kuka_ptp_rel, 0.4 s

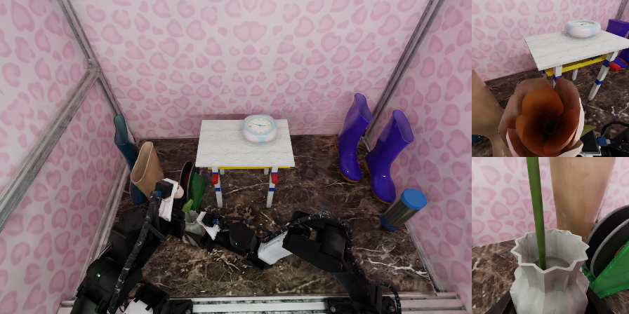R joints 66 127 57 67 1 -1, 235 206 116, 43 90 -5, 90 -43 0, 60. L joints -27 29 46 -34 -5 0, 217 207 312, 88 -36 -31, -39 -92 -2, 4. Camera -119 55 892, 64 1 -77, -1 -100 -2

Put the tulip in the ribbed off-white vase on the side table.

R: GRIP(48.0)
L: PTP_REL {A1 -0.04, A2 -0.11, A3 -0.22, A4 -0.06, A5 -0.08, A6 0.03}
L: GRIP(0.0)
